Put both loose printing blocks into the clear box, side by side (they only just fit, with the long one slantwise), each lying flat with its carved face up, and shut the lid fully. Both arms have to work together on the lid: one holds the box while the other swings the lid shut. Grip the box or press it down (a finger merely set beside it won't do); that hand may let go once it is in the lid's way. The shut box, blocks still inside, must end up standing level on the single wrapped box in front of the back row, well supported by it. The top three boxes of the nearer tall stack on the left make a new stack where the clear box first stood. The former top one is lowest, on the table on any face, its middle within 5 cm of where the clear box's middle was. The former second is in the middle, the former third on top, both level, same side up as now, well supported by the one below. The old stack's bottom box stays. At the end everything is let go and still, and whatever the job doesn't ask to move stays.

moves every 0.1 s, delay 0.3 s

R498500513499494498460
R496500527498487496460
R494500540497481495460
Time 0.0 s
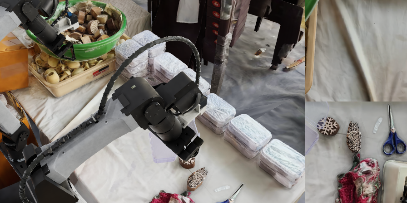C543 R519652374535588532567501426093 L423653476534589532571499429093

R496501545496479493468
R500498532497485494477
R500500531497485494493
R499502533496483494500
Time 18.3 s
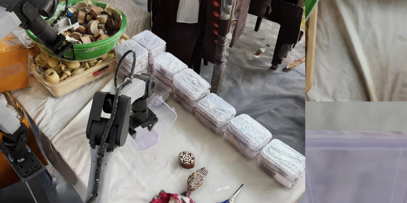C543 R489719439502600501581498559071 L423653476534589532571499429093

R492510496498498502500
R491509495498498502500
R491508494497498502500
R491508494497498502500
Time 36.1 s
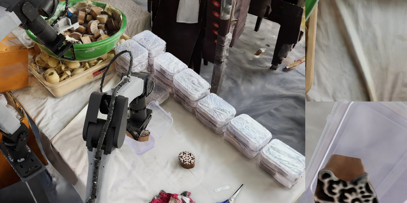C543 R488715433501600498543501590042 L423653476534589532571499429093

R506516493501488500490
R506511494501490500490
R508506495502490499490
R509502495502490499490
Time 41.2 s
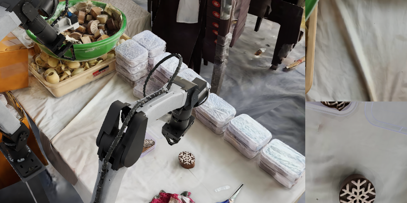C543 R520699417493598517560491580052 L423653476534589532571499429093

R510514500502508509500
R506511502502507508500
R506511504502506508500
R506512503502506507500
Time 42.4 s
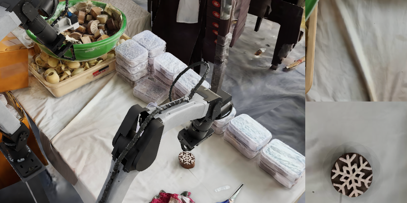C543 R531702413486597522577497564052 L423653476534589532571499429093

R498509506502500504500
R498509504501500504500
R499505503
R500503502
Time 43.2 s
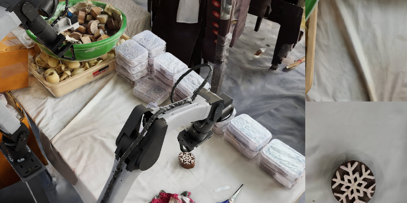C543 R530705414481596522577501564052 L423653476534589532571499429093

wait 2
R501499501500500499525
R501499500500500499525
R500499500500500499513
hold
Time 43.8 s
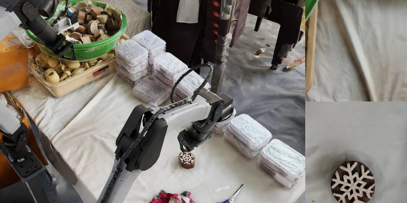C543 R530705414481596523577500564063 L423653476534589532571499429093

hold
hold
hold
hold
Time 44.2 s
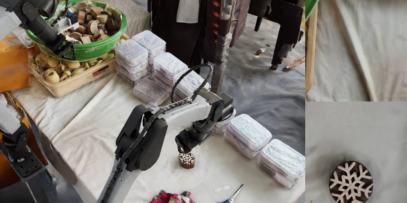C543 R531705415481596523577500564076 L423653476534589532571499429093

R498512498
R497524498
R497531497
R500528500
R504517503502500497500
R504515504502500497500
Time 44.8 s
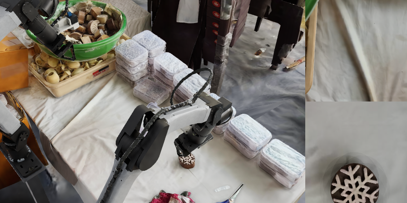C543 R529712413479596521577503563076 L423653476534589532571499429093

R503515503
R501517501
R501514500
R501513500
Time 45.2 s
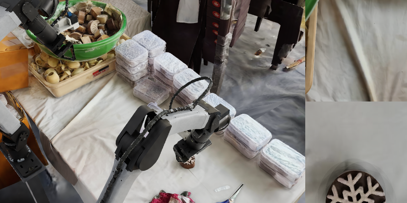C543 R529716414481596523577500563076 L423653476534589532571499429093

R500513500
R499516499
R498517498
R498519498
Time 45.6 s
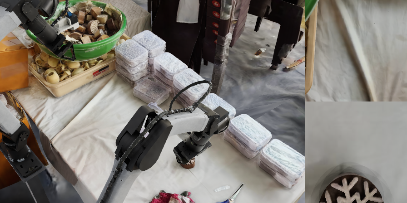C543 R530719414483596524577498563076 L423653476534589532571499429093

R497518498
R498515498498500502500
R498512498
R498510498
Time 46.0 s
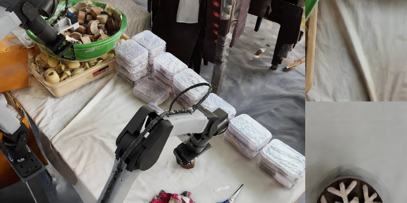C543 R530721414483595525577497563076 L423653476534589532571499429093

R497510498
R497510498498500502500
R497509497
R498506498
R499502499
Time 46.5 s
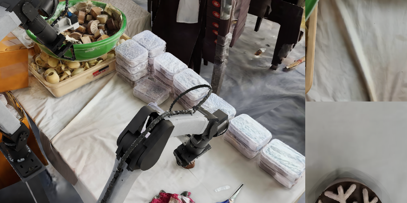C543 R530723414483596524578498563076 L423653476534589532571499429093

hold
hold
hold
R500499500500500500460
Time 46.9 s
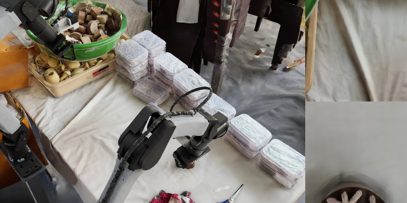C543 R530724414482596523578500563076 L423653476534589532571499429093

R500499500500500500460
R500499500500500500460
R500499500500500500460
R500499500500500500460
R500499500500500500460
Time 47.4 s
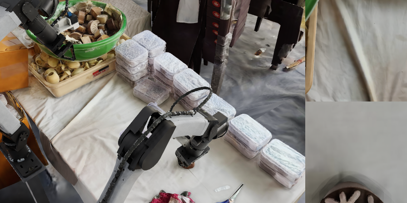C543 R530724414482596523578500563054 L423653476534589532571499429093

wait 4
R500487500
R500474500
R494460504499500499490
R487450508498500497490
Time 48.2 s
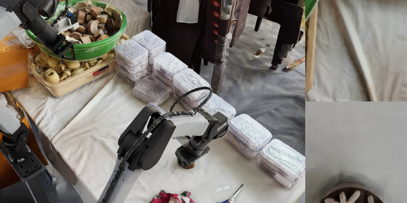C543 R529724414481596523578500563054 L423653476534589532571499429093

R475453512497500496490
R465456516496499494490
R463462517496500494490
R464469517495501493490
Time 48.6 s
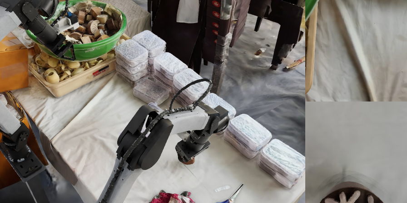C543 R528717415481596520578502563054 L423653476534589532571499429093

R466472517495503493490
R468474517496503492490
R467476518496503491490
R467479519497503491490
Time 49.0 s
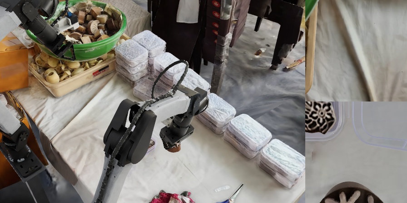C543 R514709422485598512576504565054 L423653476534589532571499429093

R468482519497503491490
R469487518497504492490
R473491517497504492490
R478496514497504493490
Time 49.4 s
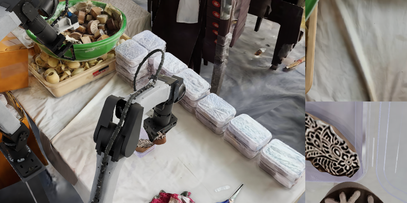C543 R501707428490599506575504566054 L423653476534589532571499429093

R483501512497503494490
R489503508497503496490
R492503507498502496490
R493501507499502497490
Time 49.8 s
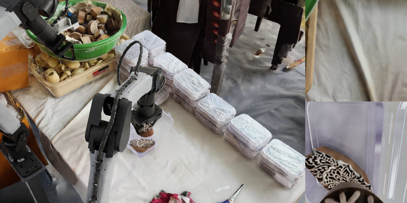C543 R491705433497600503576501565054 L423653476534589532571499429093

R493500508500501497490
R492499508500501497490
R493500507
R493500507499500497490
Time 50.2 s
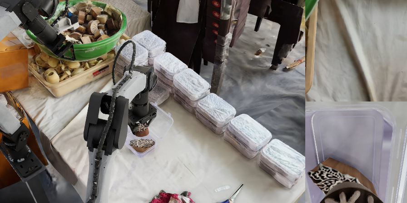C543 R488707434499600500577501564054 L423653476534589532571499429093

R494500507
R495500507
R497499504
R500498503
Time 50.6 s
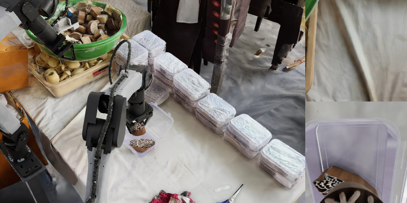C543 R486707436500600499577501563054 L423653476534589532571499429093

R501498503
R501498503
R501498503
R501498503
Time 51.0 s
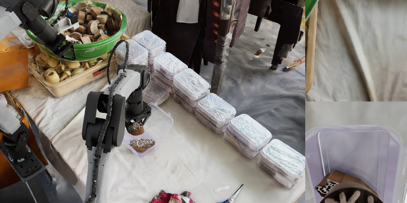C543 R485708436500600498578501563054 L423653476534589532571499429093

R500499503
R500499502
hold
hold
hold
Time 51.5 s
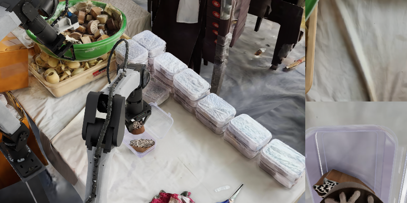C543 R485707437502600499577499563054 L423653476534589532571499429093

R495507506
R490514511500498500490
R489519513
R490521512
R496518509
R499516506
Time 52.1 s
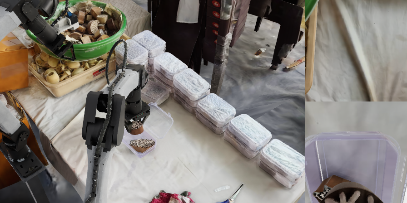C543 R482711438501600497576501565054 L423653476534589532571499429093

R499515504
R498514502
R496512504
R494508504
